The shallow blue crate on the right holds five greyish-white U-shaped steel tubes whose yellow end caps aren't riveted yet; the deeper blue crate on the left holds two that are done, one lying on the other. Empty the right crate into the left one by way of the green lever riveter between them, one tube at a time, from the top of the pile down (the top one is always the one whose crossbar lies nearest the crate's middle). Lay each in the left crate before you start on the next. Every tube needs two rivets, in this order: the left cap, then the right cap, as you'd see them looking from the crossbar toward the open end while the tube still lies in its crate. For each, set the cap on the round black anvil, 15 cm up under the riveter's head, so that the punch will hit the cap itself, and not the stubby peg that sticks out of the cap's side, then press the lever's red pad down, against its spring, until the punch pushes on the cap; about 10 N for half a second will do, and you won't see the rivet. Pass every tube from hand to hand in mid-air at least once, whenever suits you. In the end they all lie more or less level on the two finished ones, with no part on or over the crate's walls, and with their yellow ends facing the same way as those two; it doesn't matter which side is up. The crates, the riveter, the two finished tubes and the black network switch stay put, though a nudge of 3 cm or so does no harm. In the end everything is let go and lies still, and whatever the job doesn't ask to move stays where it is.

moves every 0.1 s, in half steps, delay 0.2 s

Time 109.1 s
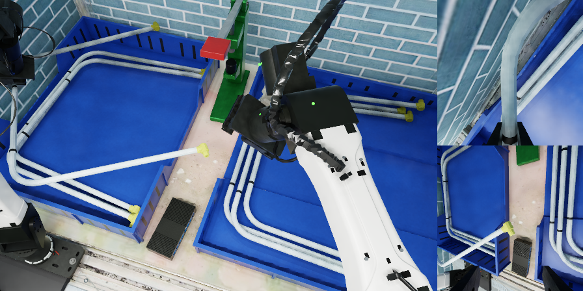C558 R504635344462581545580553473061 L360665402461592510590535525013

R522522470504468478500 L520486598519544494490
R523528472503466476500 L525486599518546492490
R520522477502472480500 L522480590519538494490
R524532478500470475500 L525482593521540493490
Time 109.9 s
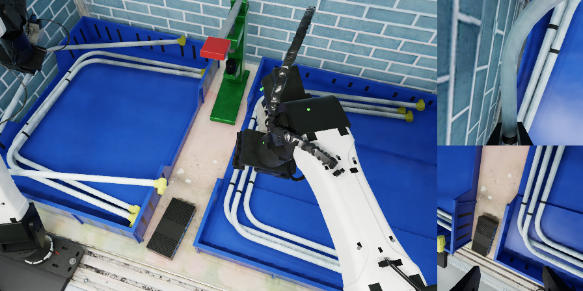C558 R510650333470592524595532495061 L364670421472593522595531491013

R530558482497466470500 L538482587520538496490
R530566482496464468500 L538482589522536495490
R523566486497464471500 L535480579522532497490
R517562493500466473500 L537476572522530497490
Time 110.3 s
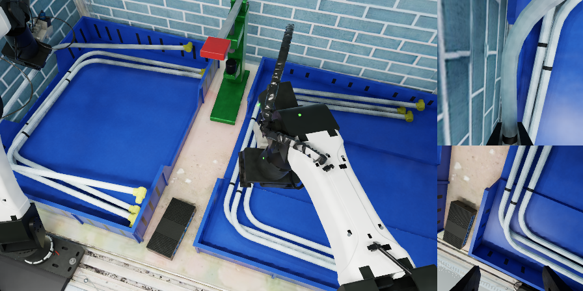C558 R514659329478596515598522504061 L365672427475594525593530481013

R513560500503470476500 L534470561522522497490
R510558505505472477500 L529466554522518495490
R507556510507478481500 L525462547522512495490
R503554516510480484500 L522462543520510496490
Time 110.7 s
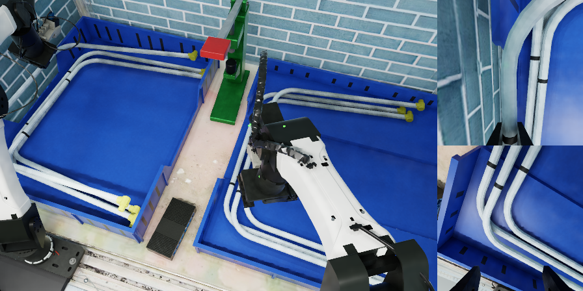C558 R517671324489599503598510517061 L367675432478594527591530471013

R500550521511484488500 L522464543520510496490
R497542524512488490500 L521464541520510496490
R496526526512490492500 L519470534518508497490
R494520529513492496500 L514480523512506498490
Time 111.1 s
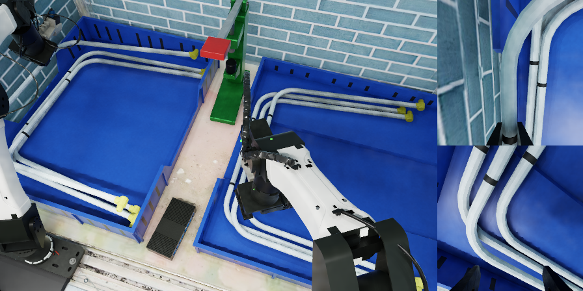C558 R518682322496600499597504526061 L367674433479593529591530470013

R494516529512494498500 L506484513508502500490
R496514526510496499500 L500488506
R495512525510496497500 L497490503
R495510523510496497500 L498490501
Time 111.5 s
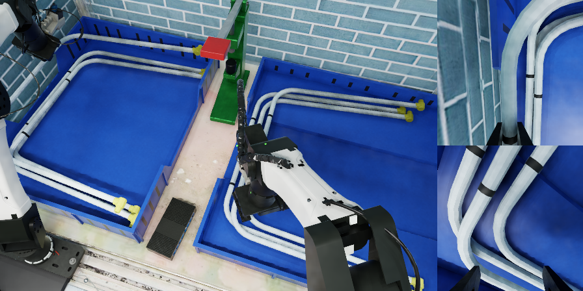C558 R517689324498600500596502528061 L370671437482592536590530468013

R496508522510496497500 L497492499
R496506520510496499500 L497492499
R496504520510496499500 L497492499
R497502518508496500500 L497492499
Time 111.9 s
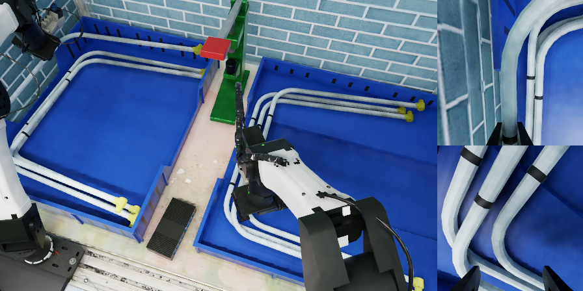C558 R517692325498600501596502528061 L370671438482591536590531468013

R497498518508496498500 L497492499
R498496515508496498500 L497492499
R498492515508496498500 L497492499
R498492513508496498500 L497492499
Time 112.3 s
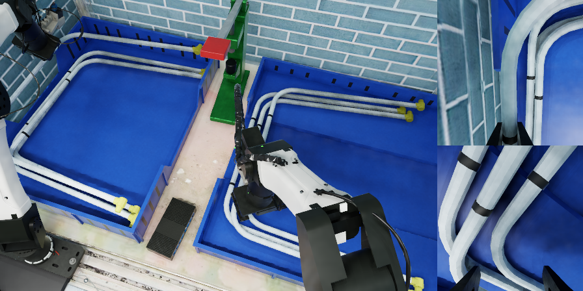C558 R517693326498600501596502528061 L370671438482591536590531468013

R498492513508496498500 L499492498
R497492511506496498500 L499492498
R499492511506498498500 L499492498
R499492509 L499492498
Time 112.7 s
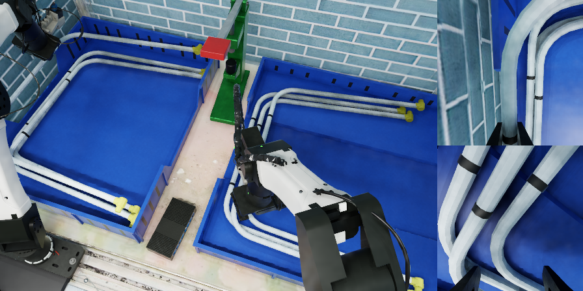C558 R517693326499600502596501528061 L370671438482591536590531468013

R499492509 L500494500
R498492507
R498492507
R497492505
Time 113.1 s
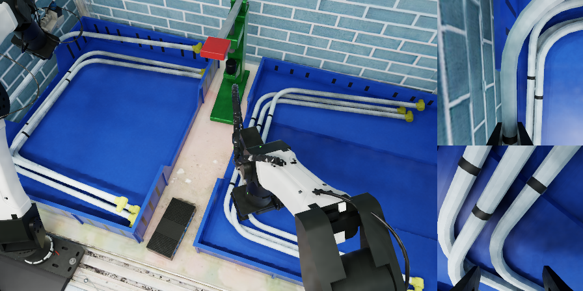C558 R517693327500600503596499529061 L370670438481591537590531469013

R499494504 L499504498
R499496503 L501504497
L499504498
hold
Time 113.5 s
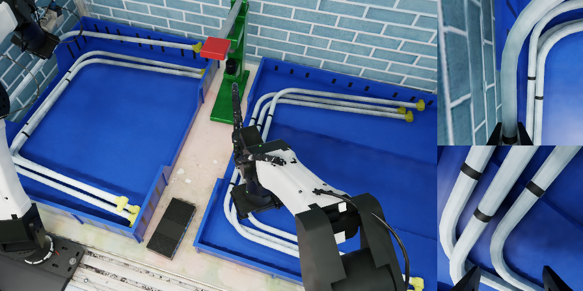C558 R516692327500600504596499529061 L370670438481591537590531469013

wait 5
L500516500
L500530500
L498556501497500503490
L498578501
L497564503
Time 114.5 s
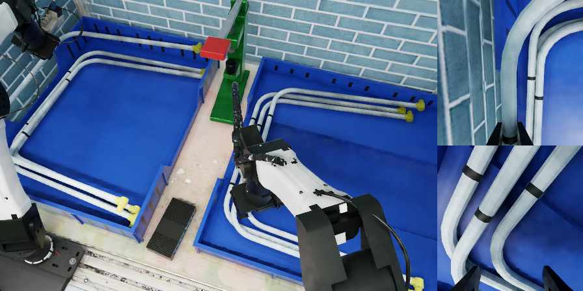C558 R516692328499600504596499529061 L370671438481591537590531469013

L496564508499502504490
L495562510
L496570508497500505490
L497564503495502506490
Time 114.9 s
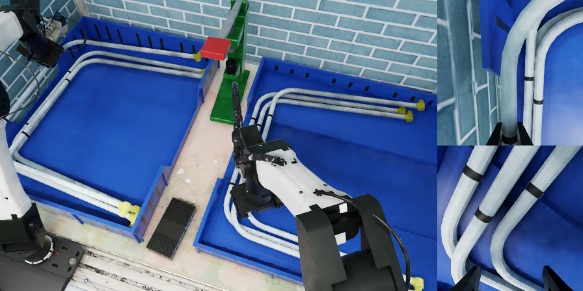C558 R516692328499600505596499529061 L370677437481591536590531469013

L497562503495502504490
L498570501492502502490
L497574499490502503490
L497578497490502503490
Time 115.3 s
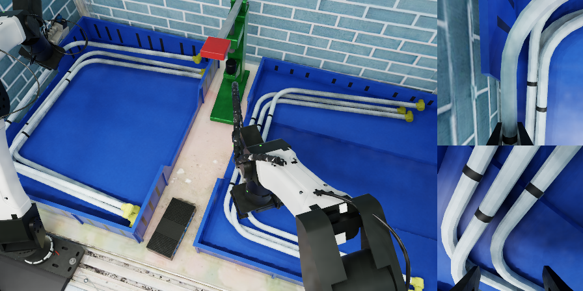C558 R516692328499600505596499529061 L369680438480590538590533470013

L497578497490502501490
L498580494488502502490
L496578495488502502490
L498576494490502501490
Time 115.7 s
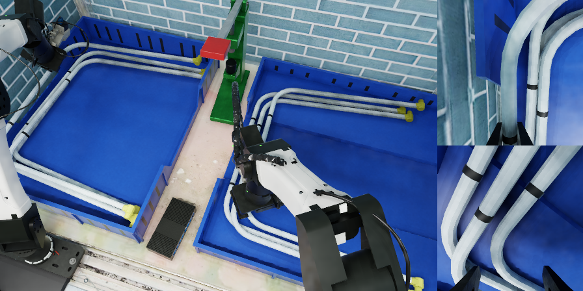C558 R516692328499600505596499529061 L369682439479590539590533471013

L498572492490502501490
L498568492490502501490
L498562492490502501490
L500562492490502501490
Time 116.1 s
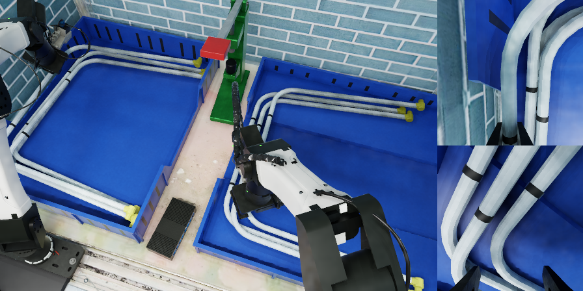C558 R516692328499600505596499529061 L369685439479590539590533470013

L501556491488502502490
L500536492492502500490
L499512498
L499508498
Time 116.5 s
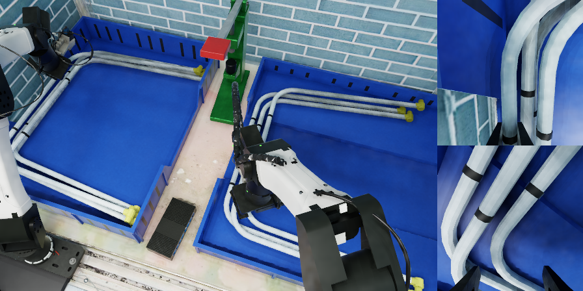C558 R516692328499600505596499529061 L369691438479591535589533469013

L504508499
L502506499
L502506499
L499506498
L500506500
L500506500
L502506499
L499504498
L499504498
L499504498
L500504500
L500504500
L500504500
L500504500
L500504500
R502506499501498502500 L501502497498500501514
R502514499 L501500497499502498512
R502522499 L501498497499500498511
R504532499 L505496494
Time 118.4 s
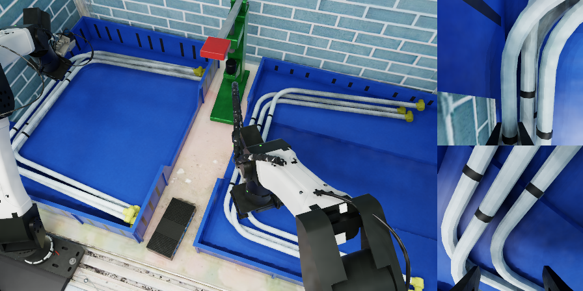C558 R516692328499600504596499530061 L369692438479591535589533469019

R505540496 L510476486
R505544496 L512456479
R505538494 L516430470
R505534494 L519402460
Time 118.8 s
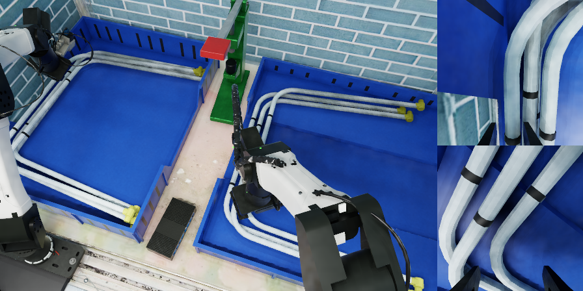C558 R516694328499600506595499530061 L368692438478591535589534469024

R505526494 L522376457
R506524492494500500460 L530354461506496494500
R507524489494500500460 L539342463513492488500
R507524489494500500476 L530364476515490489500
